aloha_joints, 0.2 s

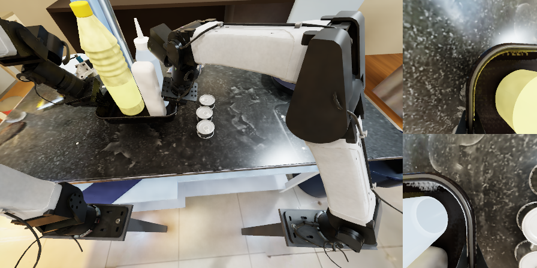R joints 50 133 120 -56 1 48, 353 101 93, 26 27 -93, 5 -96 -27, 5. L joints 15 93 67 -50 17 6, 339 348 101, 29 -22 -93, 7 -96 26, 6. Camera -21 2 459, 56 3 -83, 3 -100 -1
[0.261, 1.627, 1.170, -0.877, 0.302, 0.108, 0.06, 0.872, 2.315, 2.099, -0.970, 0.024, 0.842, 0.06]

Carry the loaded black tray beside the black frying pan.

[0.257, 1.631, 1.170, -0.865, 0.319, 0.107, 0.00, 0.871, 2.309, 2.100, -0.977, 0.035, 0.844, 0.00]
